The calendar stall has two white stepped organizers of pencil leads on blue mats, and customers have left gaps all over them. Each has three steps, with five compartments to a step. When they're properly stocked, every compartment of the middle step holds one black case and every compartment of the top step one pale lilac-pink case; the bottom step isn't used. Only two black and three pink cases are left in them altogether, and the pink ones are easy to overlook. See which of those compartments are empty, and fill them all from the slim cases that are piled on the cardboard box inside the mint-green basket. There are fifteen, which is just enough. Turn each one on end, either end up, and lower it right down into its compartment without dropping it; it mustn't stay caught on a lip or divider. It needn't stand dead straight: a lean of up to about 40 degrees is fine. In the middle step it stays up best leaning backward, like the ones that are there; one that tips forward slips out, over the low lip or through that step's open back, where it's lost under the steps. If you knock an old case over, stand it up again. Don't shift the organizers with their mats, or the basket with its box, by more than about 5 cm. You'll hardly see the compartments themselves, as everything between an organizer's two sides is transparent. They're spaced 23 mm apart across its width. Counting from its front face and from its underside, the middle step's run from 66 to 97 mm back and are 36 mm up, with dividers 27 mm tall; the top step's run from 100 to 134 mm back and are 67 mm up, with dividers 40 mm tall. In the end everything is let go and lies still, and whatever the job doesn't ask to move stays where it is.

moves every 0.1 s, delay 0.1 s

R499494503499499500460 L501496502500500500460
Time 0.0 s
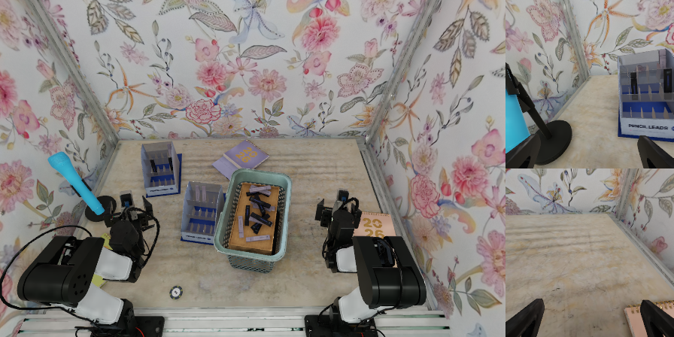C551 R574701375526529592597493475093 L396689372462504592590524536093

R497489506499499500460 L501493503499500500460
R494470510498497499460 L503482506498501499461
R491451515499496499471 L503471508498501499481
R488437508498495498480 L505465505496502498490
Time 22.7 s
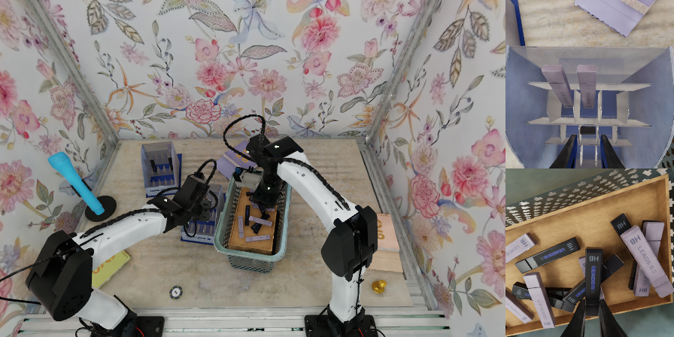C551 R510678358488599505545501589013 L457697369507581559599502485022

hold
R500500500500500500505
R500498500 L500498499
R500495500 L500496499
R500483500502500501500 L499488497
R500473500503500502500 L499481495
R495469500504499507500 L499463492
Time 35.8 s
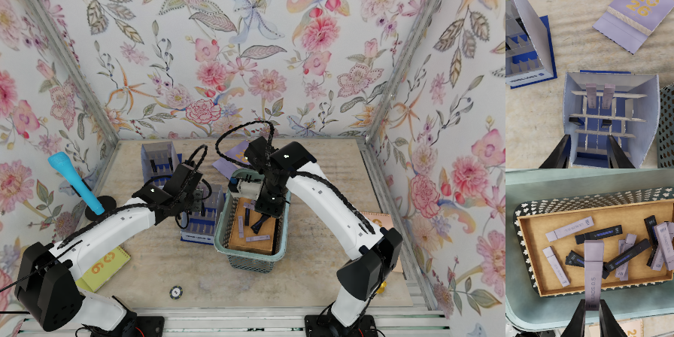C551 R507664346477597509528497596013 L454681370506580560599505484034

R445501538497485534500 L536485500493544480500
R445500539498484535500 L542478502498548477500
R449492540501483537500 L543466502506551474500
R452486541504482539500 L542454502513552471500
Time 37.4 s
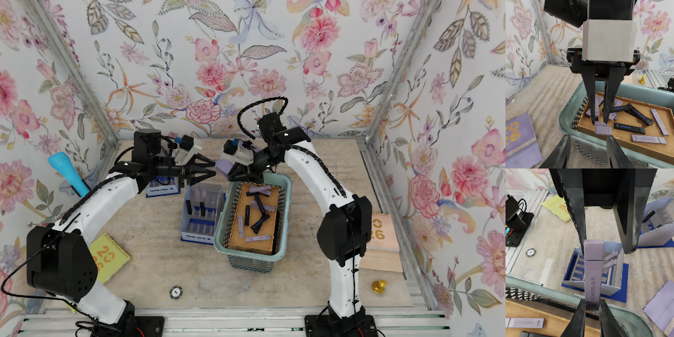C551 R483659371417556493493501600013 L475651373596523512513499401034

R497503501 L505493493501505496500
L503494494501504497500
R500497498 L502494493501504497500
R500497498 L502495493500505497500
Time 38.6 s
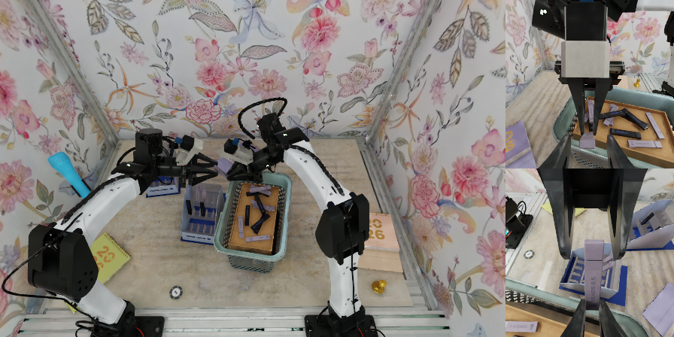C551 R482661372417555492492502600013 L476650371598520508509499400034

R501498499 L499499500501500500475
R501498499 L499499500501500500488
L500500500
hold
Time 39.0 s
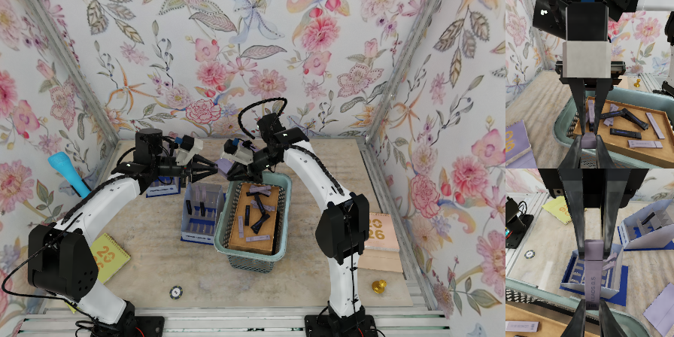C551 R482661372417555492492502600013 L476650372598520508509499400012

hold
R501498499501501499522
R500498500501501499522
R501499500501501499514
hold
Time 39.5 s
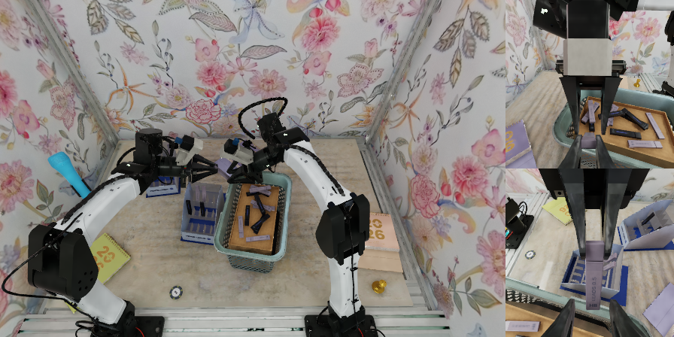C551 R482660371417555492492502600034 L476650372598520508509499400012

hold
R500502501
R504500501
R508497502
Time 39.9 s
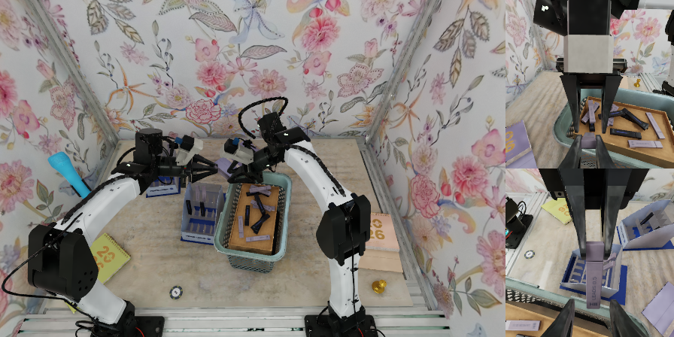C551 R482660371417555493493502600034 L476650372598520508509499400012

R518495503502500497500 L495499500
R527494505504500494500 L490498499
R535502507508499488494 L487501503495496504500
R538514506509498482494 L483503507490491507500
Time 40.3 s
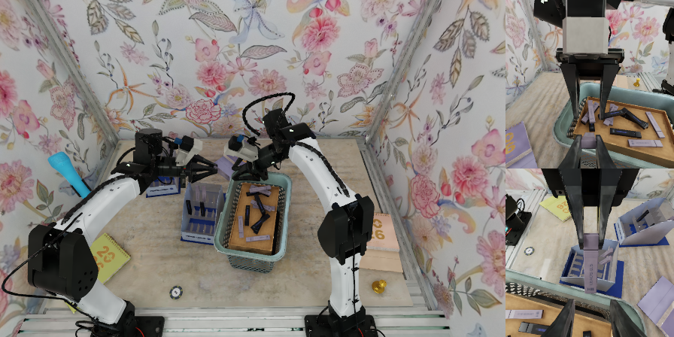C551 R489656373419559497494498600032 L475650371598520508508499400013

R541524503509496476500 L489509514483482513500
R543528502508495473500 L494516522479475519500
R544531501506494473500 L496524524475468523500
R545534500503493472500 L496529525472464525500
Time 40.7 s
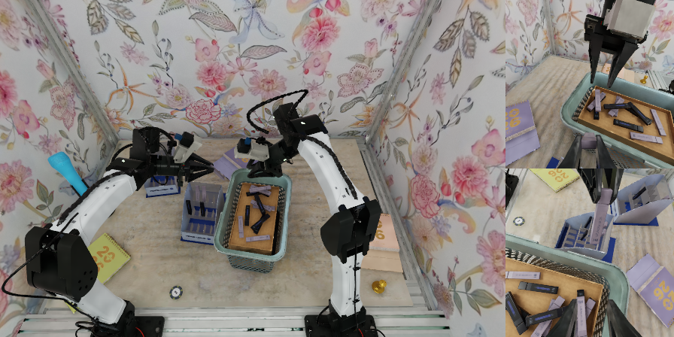C551 R501658374433574504491487599028 L473652375592535520526488404013

R536541499498493476500 L489535523472460526500
R527544500494494480500 L482537523473456527500
R516543500491495486500 L473537520476453528500
R510540501490497490500 L467535518479451528500
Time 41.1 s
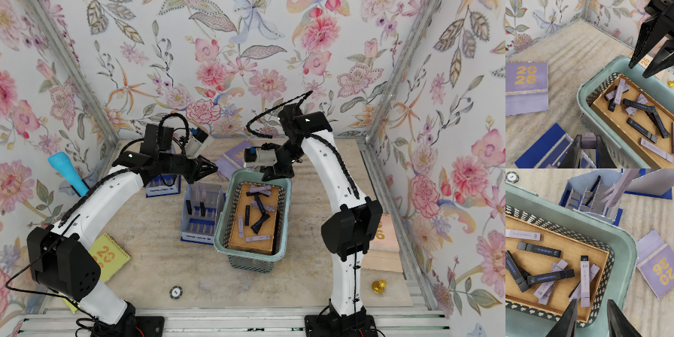C551 R509664373448586503484487598028 L473660380570561537560478423013

R506531501491498493500 L460530514484449528500
R504524500493498495500 L454526511489448528500
R503521500494498497500 L450518508495449528500
R502519500495498497500 L448511506500450527500
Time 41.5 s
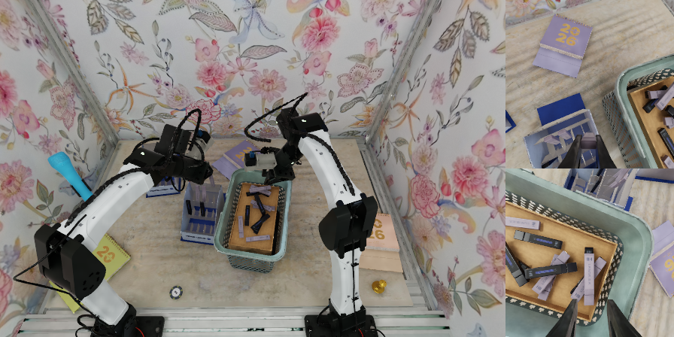C551 R510667373452588500483491598028 L466667381534580550590489457013

R502519501494498498500 L451511506503458523500
R502519501494498498500 L454513506505465519500
R502517500495499498500 L459520506504476514500
R501511500497499499500 L464528505503483511500
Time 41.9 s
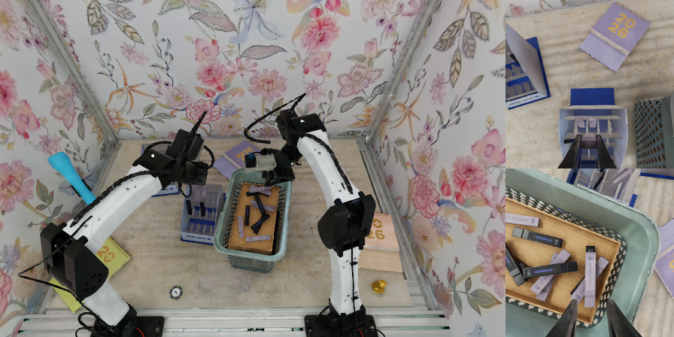C551 R510671374453588496482495598028 L456671382503582557599506487013

R501503499 L472519506503489507500
L478505508505492504500
L483491510507493502500
L486489508507494502500
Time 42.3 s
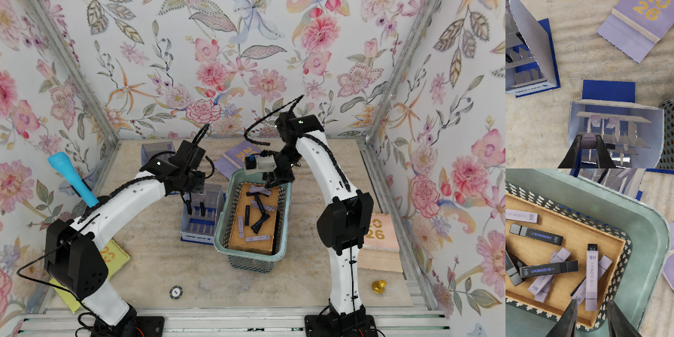C551 R511672373454588495481495598028 L451680382497583555599510491013

L488489505506495502500
L488489504505495502500
L487490504504495503500
L487491503504495503500
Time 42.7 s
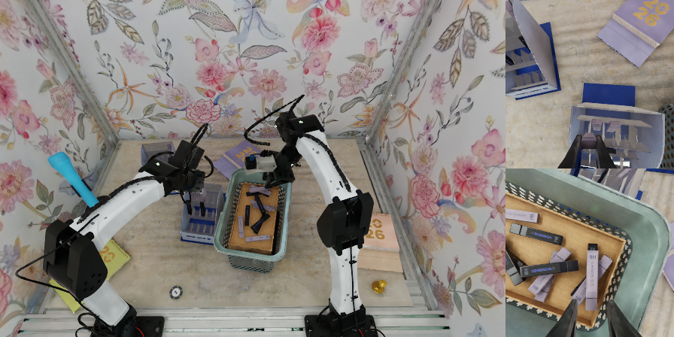C551 R511672373454588495481495598028 L451679382497582557599510492013

L489491503504495503500
L492493502503497502500
L496496501
hold
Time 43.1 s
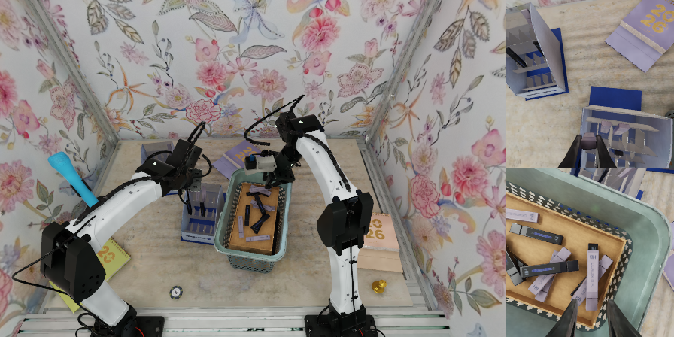C551 R511672373454588495481496598028 L448677383493580559599513495013

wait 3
R500501501 L501503500
R500503501 L501505500
R500507502500501500500 L501509500
R500511503 L501514500
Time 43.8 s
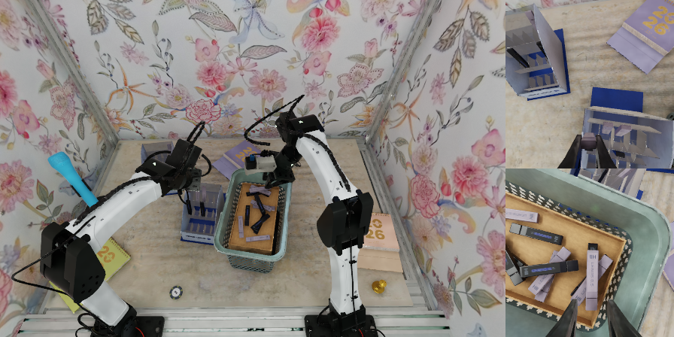C551 R511672373454588495481496598028 L448677383492580560599513496013

R500513503501502500500 L501518500
R501511504 L502519501
R501506503503502501500 L503520501
R501499502504502501500 L504521501
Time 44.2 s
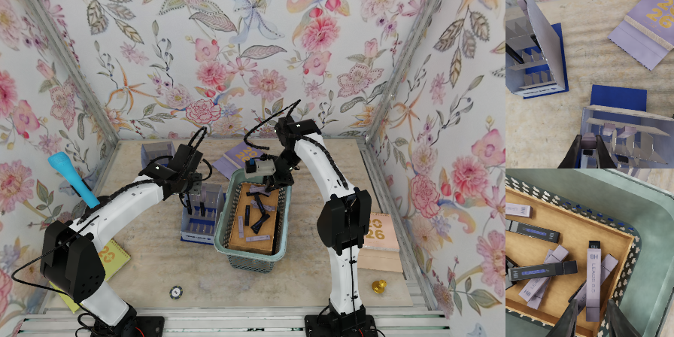C551 R511678374454589493481499598028 L448683383492580559599513496013

R501496500504501501500 L504520500
R501494499504501501500 L504519500
R500494499504501501500 L504514500
R501494499504501501500 L504510500
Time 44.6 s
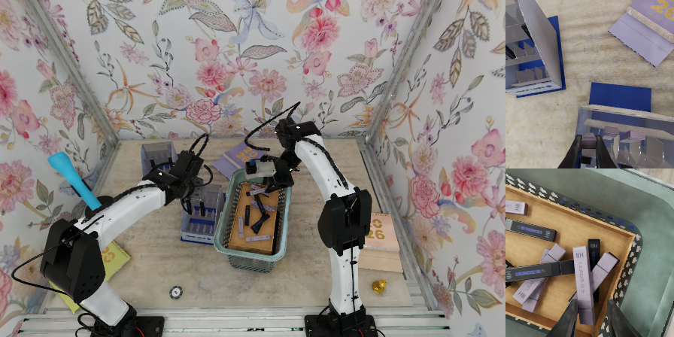C551 R511679374454589493482498598028 L448688382492580559599513496013

R501494499503501500500 L504506500
R501494499503501500500 L504505500
R500494499 L504505499
R501494499 L503504499
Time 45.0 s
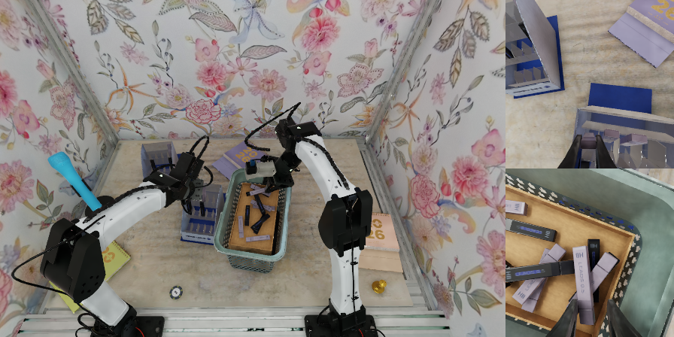C551 R511679374454588494482497598028 L448688383492580560599512497013

R501494500 L503505498
R500495500 L502505498
R500497499 L502505498
L502503499
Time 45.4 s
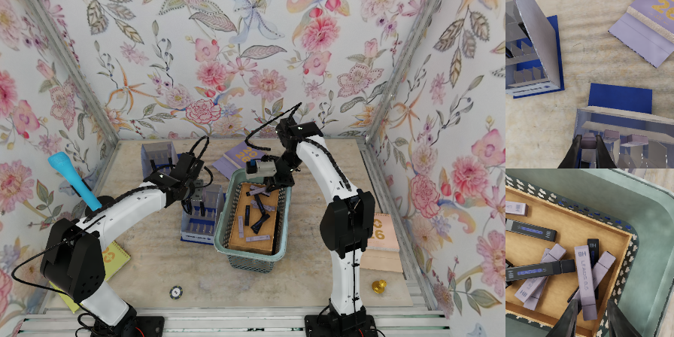C551 R511678374454589496483495598028 L448689383492580559599512497013

L503502500
L503502500
L502502500
hold
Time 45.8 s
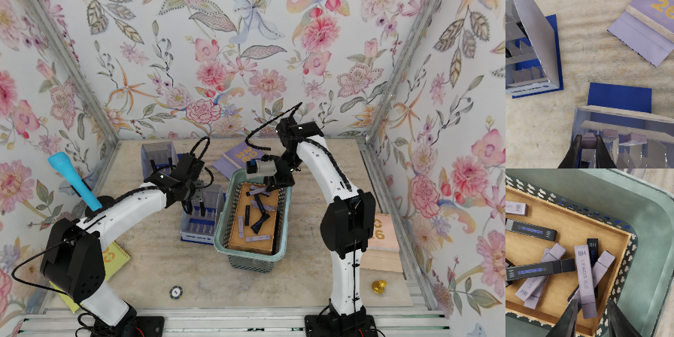C551 R511677374454589497483495598028 L448689382492580560599512496013

hold
hold
hold
hold
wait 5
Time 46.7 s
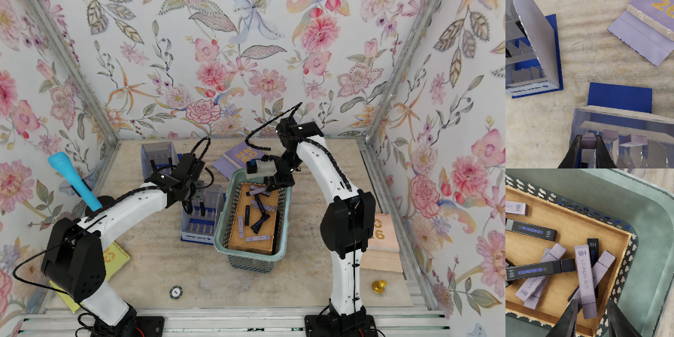C551 R511677374454589497483495598028 L448690382492580559599513496013

hold
R500500500500500500481 L500500500500500499507
R500500500500500500481 L500500500500500499507
R500500500500500500490 L500500499499500500505
hold
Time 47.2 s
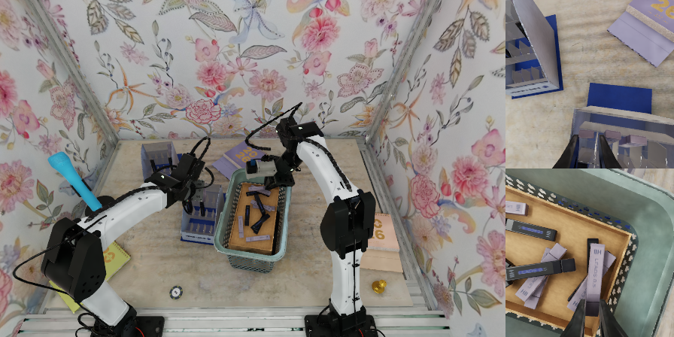C551 R511677374454589497483495598013 L448689383492580560599512496018

hold
hold
R500498500500500500505 L500496499
R500494500 L500493499
R499481501503500502500 L503481494499501499500
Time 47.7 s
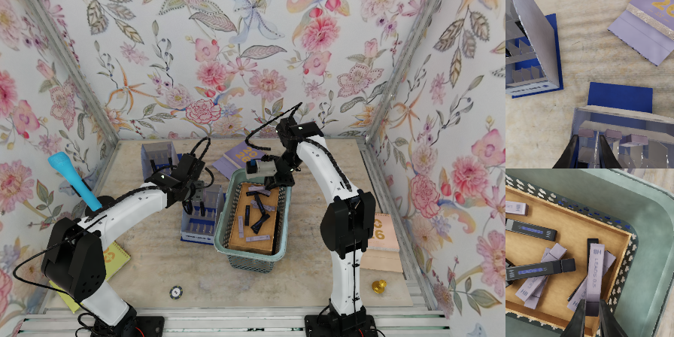C551 R511677374454589497483495598013 L448690382492581559599513496018

R498467503505501504500 L506470490500502498500
R488460511508504511500 L513468487498509494500
R478460517509507517500 L518469485497515490500
R464472524506511526500 L523473489496524485516
